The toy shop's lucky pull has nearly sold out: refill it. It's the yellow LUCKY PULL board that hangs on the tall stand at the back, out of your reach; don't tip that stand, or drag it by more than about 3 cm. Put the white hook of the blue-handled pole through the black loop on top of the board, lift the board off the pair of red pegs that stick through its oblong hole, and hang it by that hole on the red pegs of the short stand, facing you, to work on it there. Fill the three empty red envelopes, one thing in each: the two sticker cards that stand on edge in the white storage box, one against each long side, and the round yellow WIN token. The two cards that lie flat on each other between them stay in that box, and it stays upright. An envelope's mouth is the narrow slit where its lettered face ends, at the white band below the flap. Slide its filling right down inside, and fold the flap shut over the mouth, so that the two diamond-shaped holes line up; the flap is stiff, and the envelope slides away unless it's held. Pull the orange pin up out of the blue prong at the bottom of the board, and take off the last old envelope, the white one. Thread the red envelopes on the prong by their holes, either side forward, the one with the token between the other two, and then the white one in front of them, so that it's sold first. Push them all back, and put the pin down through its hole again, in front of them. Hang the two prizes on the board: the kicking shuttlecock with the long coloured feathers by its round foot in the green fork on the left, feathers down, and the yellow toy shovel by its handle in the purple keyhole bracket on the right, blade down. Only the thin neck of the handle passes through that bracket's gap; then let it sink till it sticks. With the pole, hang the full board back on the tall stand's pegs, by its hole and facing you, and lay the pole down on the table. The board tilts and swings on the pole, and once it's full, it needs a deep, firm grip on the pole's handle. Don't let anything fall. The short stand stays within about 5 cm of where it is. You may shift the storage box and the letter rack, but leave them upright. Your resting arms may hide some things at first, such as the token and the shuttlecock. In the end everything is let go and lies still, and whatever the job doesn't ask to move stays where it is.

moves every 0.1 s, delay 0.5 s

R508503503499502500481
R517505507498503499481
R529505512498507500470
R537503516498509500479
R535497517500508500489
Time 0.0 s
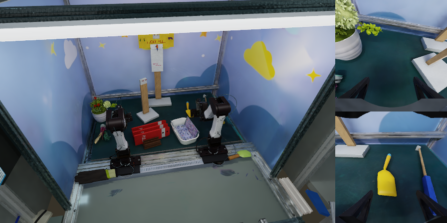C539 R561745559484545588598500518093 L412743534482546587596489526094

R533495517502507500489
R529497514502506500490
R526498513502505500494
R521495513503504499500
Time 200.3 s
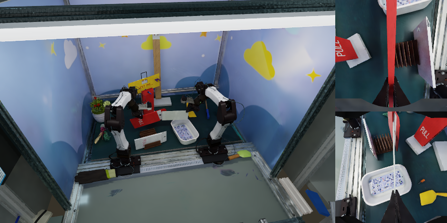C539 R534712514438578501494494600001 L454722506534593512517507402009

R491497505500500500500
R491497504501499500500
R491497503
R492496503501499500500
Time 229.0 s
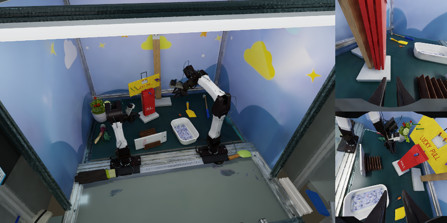C539 R511683524428568509485472595033 L444735532580524555558498418023

L501498439476508523500
L503501442477507522500
L506501447478505521506
L508500450479504522506
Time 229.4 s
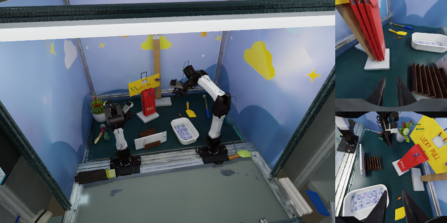C539 R511683524428568509485472595033 L439728524574542553556504417026

L512502453480502522500
L514504454480499523500
L518506456482497523500
L520508457483495524500
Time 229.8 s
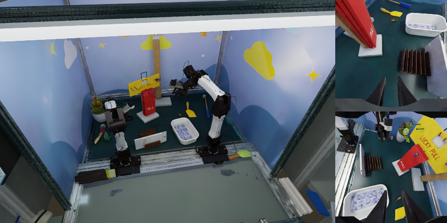C539 R511683524428568509485472595033 L436726510563566540551503414026

L524512460486494522500
L525514464488494521500
L518513472491493517500
L516510477493494515500
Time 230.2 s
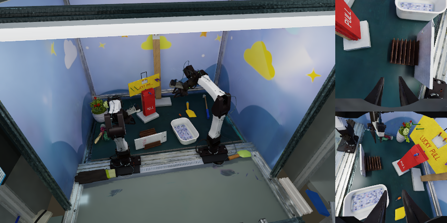C539 R511683524428568509485472595033 L440726499548584526545501411032

L514508480495496513500
L514507481495498512500
L511506483496498511500
L503503489497497508500
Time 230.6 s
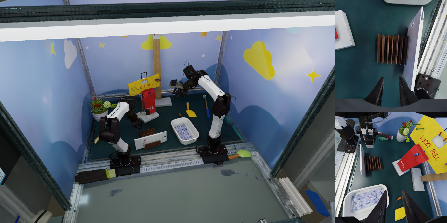C539 R511683524428568509485472595033 L454729488529595513539501408032

L501501490498498506500
L502499491499499505500
L503500490498501505500
L503500490498501505500
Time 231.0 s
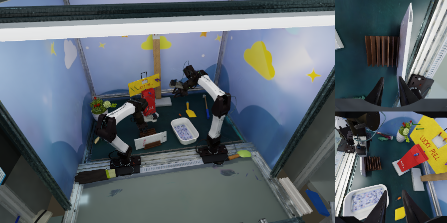C539 R511683524428568509485472595033 L461732482519598508538501407032

L502499492498501505500
L503498492499501504500
L503497493499502504500
L502496495500501503500
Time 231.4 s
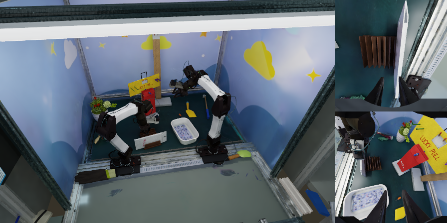C539 R511683524428568509485472595033 L464734480515599507538500407032

L500495497
L498493498
L498493498
L498493498
